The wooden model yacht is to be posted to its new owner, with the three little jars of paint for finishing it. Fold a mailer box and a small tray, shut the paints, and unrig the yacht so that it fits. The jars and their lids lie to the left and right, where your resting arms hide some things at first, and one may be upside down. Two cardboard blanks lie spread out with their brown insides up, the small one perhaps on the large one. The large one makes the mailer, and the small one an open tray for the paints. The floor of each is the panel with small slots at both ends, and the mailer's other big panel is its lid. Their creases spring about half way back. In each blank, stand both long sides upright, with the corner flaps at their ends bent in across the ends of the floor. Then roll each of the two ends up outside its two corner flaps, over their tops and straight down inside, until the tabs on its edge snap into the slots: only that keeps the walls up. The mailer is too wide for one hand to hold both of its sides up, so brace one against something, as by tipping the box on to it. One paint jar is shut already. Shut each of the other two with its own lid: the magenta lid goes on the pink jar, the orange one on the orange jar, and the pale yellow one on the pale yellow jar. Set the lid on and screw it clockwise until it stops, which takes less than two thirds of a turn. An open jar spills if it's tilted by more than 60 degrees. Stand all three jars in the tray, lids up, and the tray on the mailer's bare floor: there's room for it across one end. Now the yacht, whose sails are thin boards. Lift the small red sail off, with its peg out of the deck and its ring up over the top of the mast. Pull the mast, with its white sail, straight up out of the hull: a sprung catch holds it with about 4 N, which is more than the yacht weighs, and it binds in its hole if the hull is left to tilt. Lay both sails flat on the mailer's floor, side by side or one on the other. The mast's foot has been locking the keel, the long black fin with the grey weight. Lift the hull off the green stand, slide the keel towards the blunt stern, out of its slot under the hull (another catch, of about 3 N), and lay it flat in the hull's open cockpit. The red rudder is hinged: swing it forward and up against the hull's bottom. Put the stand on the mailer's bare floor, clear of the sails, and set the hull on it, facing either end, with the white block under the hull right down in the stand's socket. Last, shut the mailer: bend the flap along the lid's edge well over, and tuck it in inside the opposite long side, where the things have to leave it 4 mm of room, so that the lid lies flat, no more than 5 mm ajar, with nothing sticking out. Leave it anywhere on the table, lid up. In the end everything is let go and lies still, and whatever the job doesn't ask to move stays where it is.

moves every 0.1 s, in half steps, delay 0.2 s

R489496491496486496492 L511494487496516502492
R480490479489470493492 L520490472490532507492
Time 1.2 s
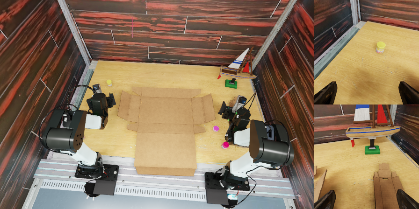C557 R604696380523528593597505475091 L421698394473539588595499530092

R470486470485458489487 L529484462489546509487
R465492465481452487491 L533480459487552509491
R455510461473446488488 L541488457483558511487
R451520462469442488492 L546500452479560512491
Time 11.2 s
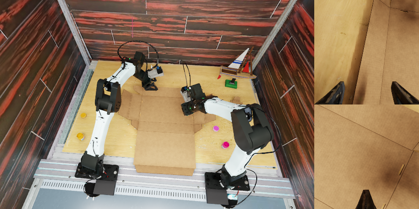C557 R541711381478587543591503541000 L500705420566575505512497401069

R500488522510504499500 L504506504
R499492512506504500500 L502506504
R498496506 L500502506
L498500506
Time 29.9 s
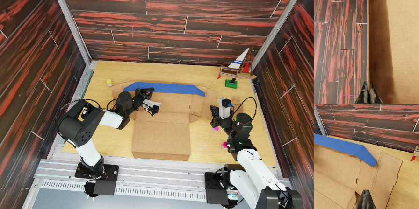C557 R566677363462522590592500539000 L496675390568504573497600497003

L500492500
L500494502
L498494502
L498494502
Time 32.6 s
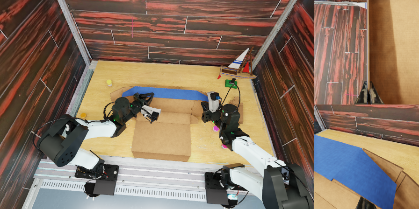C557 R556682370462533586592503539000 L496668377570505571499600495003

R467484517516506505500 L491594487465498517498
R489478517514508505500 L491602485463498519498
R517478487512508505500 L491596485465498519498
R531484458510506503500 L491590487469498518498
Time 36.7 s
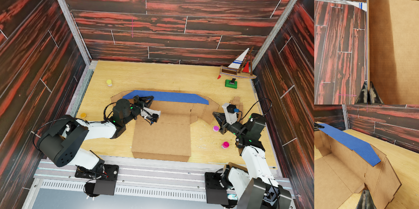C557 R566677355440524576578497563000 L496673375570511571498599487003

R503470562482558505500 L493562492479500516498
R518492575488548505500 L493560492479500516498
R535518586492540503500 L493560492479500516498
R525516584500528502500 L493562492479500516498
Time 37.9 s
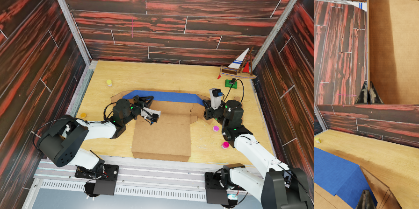C557 R558678371461534585591504540000 L496673375570511571498599487003

R468516506510508503500 L493560492481500515498
R464508507510510505500 L493560492481500515498
R479496508510510505500 L493560492479500516498
R496490506510512505500 L493560492481500515498
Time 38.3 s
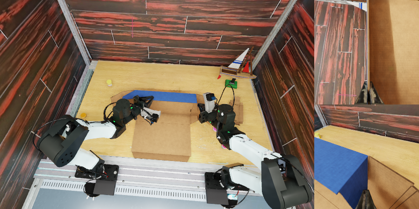C557 R553685371461535585591503541000 L496673375570511571498599487003

R518490477508512505500 L493560492481500515498
R528492448508510505500 L493560492481500515498
R533492431506508506500 L493560492479500516498
R549498434504500504500 L493560492479500516498
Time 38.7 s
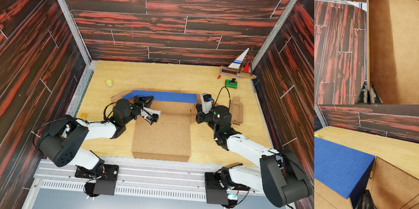C557 R551685370462533586592503540000 L496673375570511571498599487003

R559514439498494504500 L493560492479500516498
R558530445494490500500 L493560492481500515498
R547538454492474501500 L493560492481500515498
R538536467494464500500 L493560492481500514498
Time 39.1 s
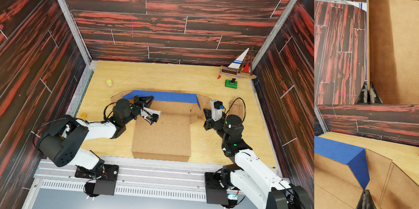C557 R561681361463527589593503537000 L496673375570511571498599487003

R536536473494462502500 L493560492479500516498
R504520476498462502500 L493560492481500515498
R494500478506462502500 L493560492479500516498
R499488486512468499500 L493560492479500516498
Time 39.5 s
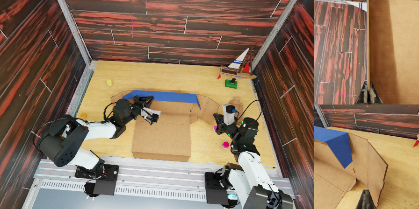C557 R573687357457532585590507543000 L496673375570510571498599487003

R511488491512474499500 L493560492479500516498
R509492491510478497500 L493560492479500516498
R505496492506480498500 L493560492479500516498
R505498492506484498500 L493560492479500516498
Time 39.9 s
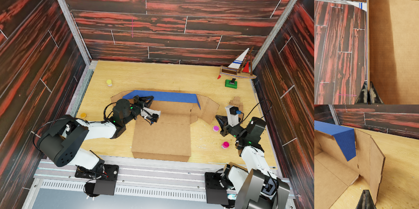C557 R575687356446530579583508554000 L496673375570510571498599487003

R505498492506486498500 L493560492479500516498
R507502491504486500500 L493560492479500516498
R506502494502488500500 L493560492479500516498
R502500494502490500500 L493560492479500516498
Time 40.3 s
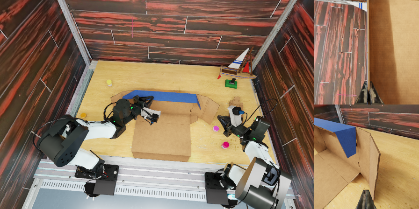C557 R577688355441529575580508560000 L496673375570510571498599487003

R496500494502494500500 L493560492479500516498
R494502494 L493560492479500516498
R496502496 L493560492479500516498
R496502496 L493560492479500516498
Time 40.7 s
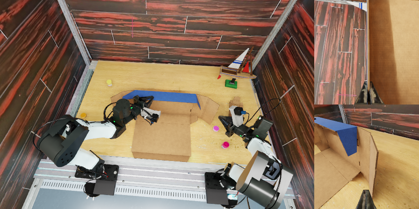C557 R578688355438528573577507563000 L496673375570510571498599487003

R496502496 L493560492479500516498
R498504496 L493560492479500516498
R498504496 L493560492479500516498
R498504496 L493560492479500516498
R498504498 L493560492479500516498
R498504498 L493560492479500516498
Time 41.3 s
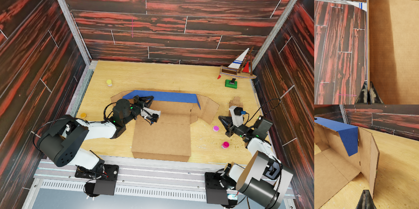C557 R578687355438528573577507563000 L496673375570510571498599487003

R498502498 L493560492479500516498
L493560492479500516498
L493560492479500516498
L493560492479500516498
L493560492479500516498
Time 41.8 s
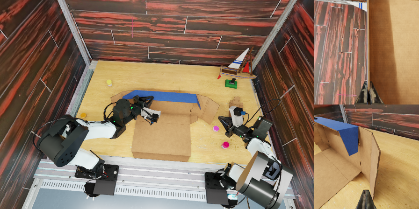C557 R578688354437528573577507563000 L496673375570510571498599487003

R520502521500490500521 L493560492479500516498
R539504543500482500521 L493560492479500516498
R548500552502480500515 L493560492479500516498
R546502557504476500522 L493560492479500516498
R536496551508472499521 L493560492479500516498
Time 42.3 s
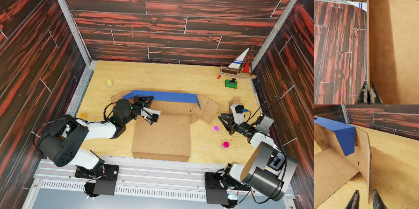C557 R581689359434529570574509566021 L496673375570510571498599487003

R527496540508476501511 L493560492479500516498
R505500538504474504517 L493560492479500516498
R481502536500472506517 L493560492479500516498
R454500532501472508511 L493560492479500516498
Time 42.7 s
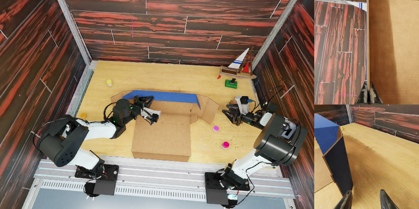C557 R589689369427528562566506575045 L496673375570510571498599487003

R431500515501474508500 L493560492479500516498
R419498492499478508500 L493560492479500516498
R423496488498480506500 L493560492479500516498
R425490488498482506505 L493560492479500516498
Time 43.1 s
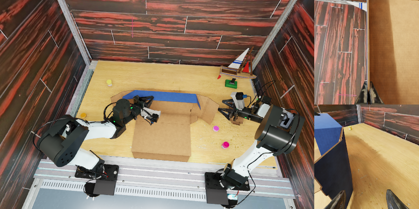C557 R582690374419527552555506583060 L496673375570510571498599487003

R425486490500482506505 L493560492479500516498
R423488490500482506506 L493560492479500516498
R425488490498480506500 L493560492479500516498
R431486487498484506500 L493560490479500516498
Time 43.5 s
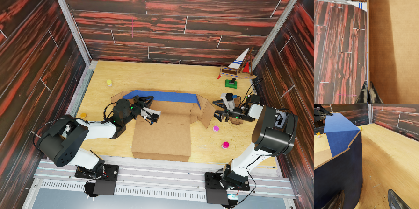C557 R570691371413526542546508589065 L496673375570510571498599487003

R438486483500488506500 L495560490481500514498
R442486476500492506500 L497560490481502514498
R446486476500494504500 L497558488481502514498
R450484482 L499558488479504516498
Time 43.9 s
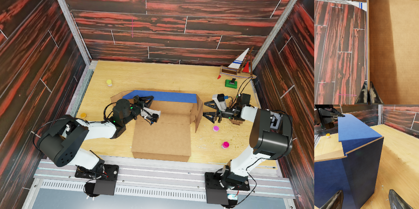C557 R559691368410525535538509592068 L496673375570510571498599487003

R453486486 L499558488479504516498
R455488493500504500500 L501558486479504514498
R458490499500508500500 L503558486479506514498
R473492510502510500500 L503558484479506514498
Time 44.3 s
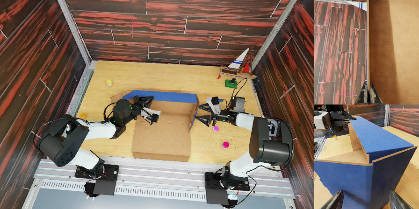C557 R550689362408523531534510593068 L496673375570510571498599487003

R483492511502506500500 L505556484481506514498
R485492513502520498500 L505556484481506514498
R483492515502534496500 L505556484481506514498
R481492515502546496500 L505556484481508514498
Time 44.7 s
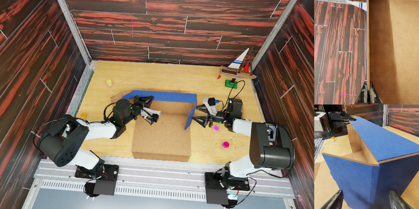C557 R547689362409524535538511592068 L496673376570510571498599487003

R480490522502550498500 L505556484481508514498
R482488523500552500500 L505556484479508514498
R482488525500554500500 L505556484479508514498
R486488525500556500494 L507556481479508514498
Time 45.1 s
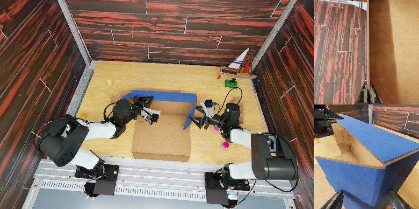C557 R545690363420527554558507581068 L496673376569510571498599487003

R490490527500556500493 L507556481481508514498
R492490527502556500491 L509556481481508514498
R494490525502556502494 L509556481481508514498
R496488524502556502492 L508556479481510514498
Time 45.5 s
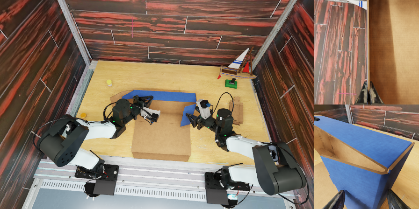C557 R544690365440531574578505562062 L495673376569510572499599487003

R498488522502556502494 L510556479481510514498
R500488522502556502491 L510556479481510514498
R502488526502556502494 L510556479479510514498
R506488526502556502490 L510556479479510514498
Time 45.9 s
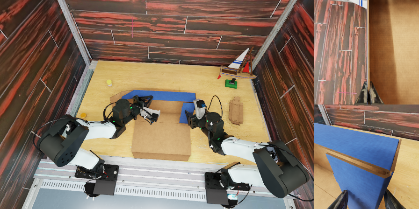C557 R544691368463532587592502538052 L495673376568510572499599487003

R508488525502558502492 L510556479479510514498
R518488525504552502483 L508558479479510514498
R522488524504544502487 L507558481479508514498
R520488521504534504493 L507558481479508514498
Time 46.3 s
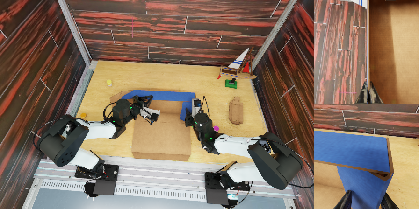C557 R545691370489533594599499512039 L495673376568510573499599487003

R517488517504524502486 L507558481479508514498
R523490516504520502487 L505558484479508514498
R523490516504516502492 L505558484479508516498
R519490515504512502500 L503560484479506516498
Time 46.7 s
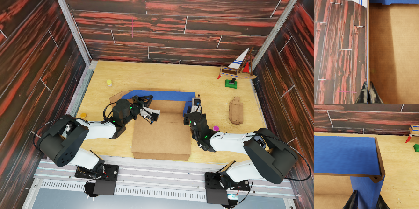C557 R547691371501533594600498499021 L494673376568510573499599487003

R521490516504512500500 L503560484479506514498
R519490515504510500500 L503560484479506514498
R517490515504510500500 L503560484479506516498
R517490515504510500483 L503560484479506516498
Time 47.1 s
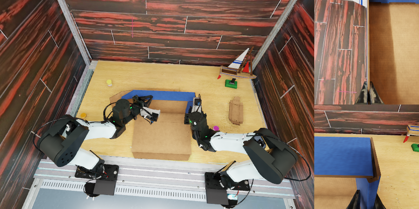C557 R547691372502533594600498498017 L494673377568510573499599487003

R517490513504512500483 L503560484479506516498
R513490513504510500490 L503560484479506514498
R513490511504510498491 L503560484479506514498
R513490509504508498491 L505560484479508514498
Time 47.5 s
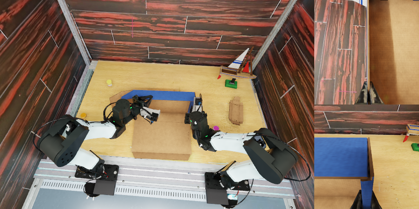C557 R548691372503533594600500497010 L494673377567510573499599487003

R515490507504508498491 L505560482479508516498
R514490505504508498491 L505560482479508514498
R514490505504508498491 L505560482479508514498
R514492505504508498491 L505560482479508514498
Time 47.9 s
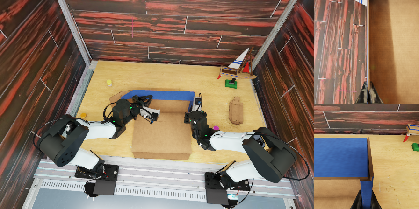C557 R548691373503533594600500497010 L494673377567510574499599487003

R514492505504508498491 L505560482479508516498
R512492505504508498491 L507560481479510516498
R514492503504508498491 L507560481479510514498
R514492503504508498491 L507560481479510514498
R514492501504506498491 L507560481479510514498
R512492501504506498491 L506560479479510514498
R512492501504506498491 L505544486485510511498
R512492501504506498491 L503530490490510507498
R512492501504506498491 L502516494496510504498
R512492501504506498491 L504502498500510500498
R512492501504506498491 L504502496500510500516
R510494501502506500491 L506504494500510502516
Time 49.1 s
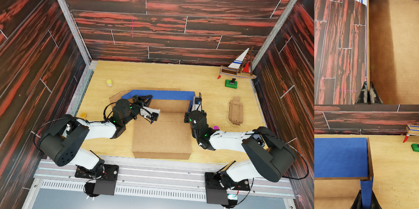C557 R548691373503533594600499497010 L494673377567510574499599487003

R508498499 L504504496498508502513
R496502496498500502493 L500494500
R496502496498500502493 L500492500
R496502496498500502493 L500492500
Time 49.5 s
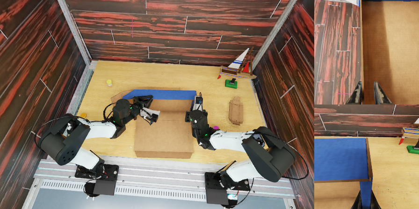C557 R550690374507531595600498494009 L495675376569512572497599487018

R496502496 L500492500
R496502496 L500492500
R498502498 L495492484
L490490471
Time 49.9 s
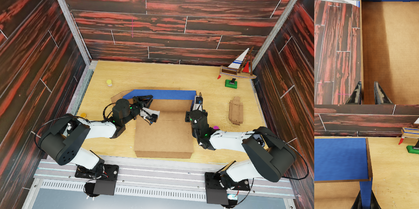C557 R550690374507531595600498493009 L495675376569512571496599487018

R496502498 L487488457
R494502498 L486486451
R490502495502494502492 L461486467
R485502491506492502493 L438488481
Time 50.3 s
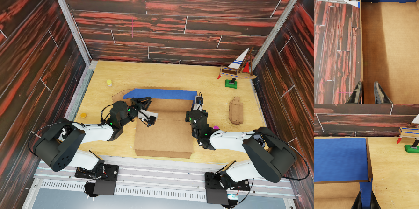C557 R551690374510531595600497491009 L492675372569512571496599487019

R477504488508486501493 L424456498509500489500
R471506488506482504493 L448434504519502485500
R465506489506480504493 L454430498521508484492
R459506487508478503493 L449434494521510488492
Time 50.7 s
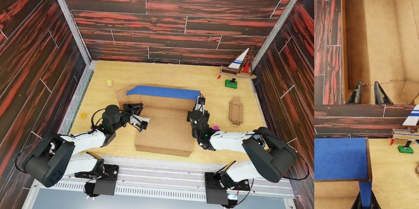C557 R554689373516528595599497485009 L480682369566522572493597477019

R457506483510476503493 L429434495521508488495
R457508485508476503493 L454432496523510490500
R457504487508474503493 L459438491523514492500
R455502487508474503493 L453444490522514494500
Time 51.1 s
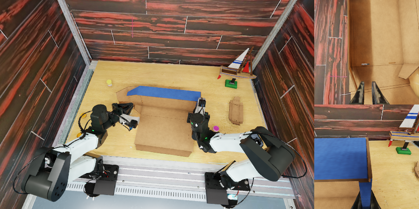C557 R554689372517524596599497484009 L468680369565520573496597477012

R455504483510474503493 L433440491524512494500
R455504485508474503493 L455438491526512496500
R455504485508474503493 L459442489524516498500
R455500485508474503493 L453442490526518500500
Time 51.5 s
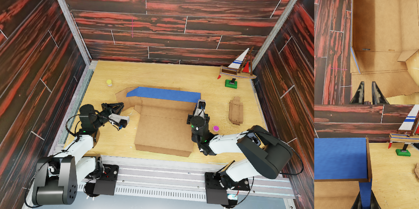C557 R554689370516520597599497484009 L456680369564519574500597476012

R455502483510474503493 L431442493526514502500
R457502485508474503493 L454438498526514504500
R458490495496474504493 L456434497529516506489
R460478503484474505493 L446436498529516508489
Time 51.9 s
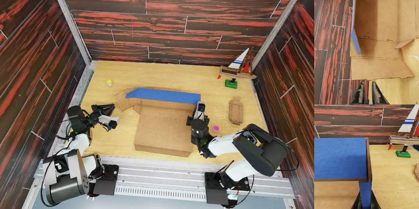C557 R553689369516516597599497485009 L445680367565517574504597474012

R458468507474474506493 L424442500527512508500
R454482508475474508493 L446446498527512510500
R456504503460474507493 L485456511511514507500
R460524497446474506493 L512470525492512503500
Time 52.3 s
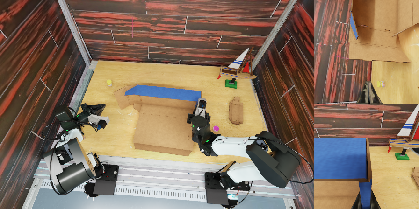C557 R553681370516518597599497485009 L434678367566514574506597476000

R461518491438474509493 L517476543478508500500
R461512485437476515493 L514484551470502500500
R460526475433476517493 L512492551464496501500
R463544467429478518493 L510496549462494503500
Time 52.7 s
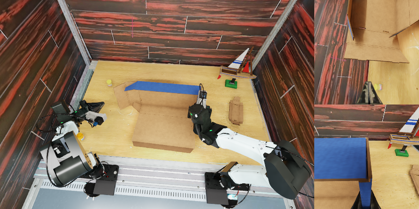C557 R553676372516535592599494485009 L435677370571519568507594466000

R465554459427480518493 L514496545460492505500
R463558457425480518493 L513498543458492505500
R460560453425482520493 L517496537458492507500
R460558449425484522493 L517498535459492509500
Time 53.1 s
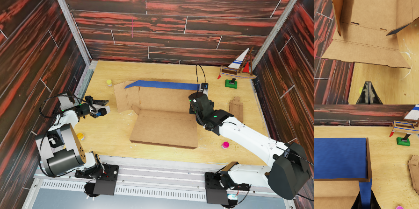C557 R553675370514558580599493487009 L439681375571535561509582443000

R459560443428486524493 L520496529459494513500
R459564439428486524493 L520496525459494513500
R459570435428488526493 L521496518461496517500
R459572433426488526493 L521496514461496519500
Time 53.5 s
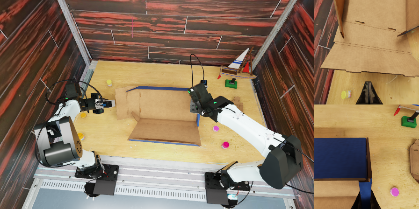C557 R554678367514578561599491489009 L443685378570552549506563423000

R459572431426490528493 L523496508462498521500
R456572429428492528493 L522494504462498521500
R452576427428492528493 L522494498464498523500
R452580427426492530493 L522496496466500525500
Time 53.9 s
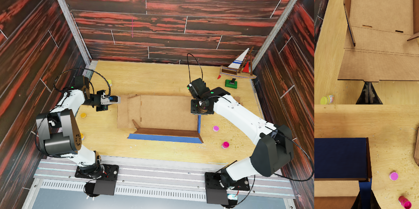C557 R555685362513592537599490490009 L448689377565569531500541409000

R453584431426492530493 L521496492468502529500
R455586431426494530493 L519496490468502531500
R455564439442492527493 L519498485466502531500
R458538445458492525493 L517498481466502531500
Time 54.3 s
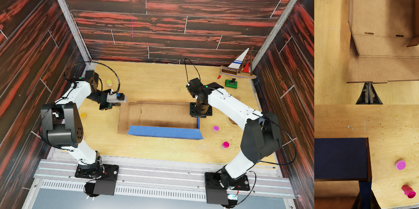C557 R554695358510599511599491490009 L452692374556582512493519402000

R462518453471492520493 L511492489458460521500
R463512457475492520493 L504486502451418516500
R463528459477492520493 L501480514447382512500
R463544461477492520493 L504478526445364510500
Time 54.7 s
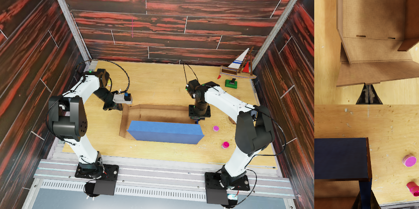C557 R554700355507600499599493491009 L454695368545589492497493400000

R467558462479494518493 L507476534447358510500
R467566464479494518493 L509476537451364510500
R471558468483494515493 L509476539466392507500
R476546472485494511493 L509476541464388507500
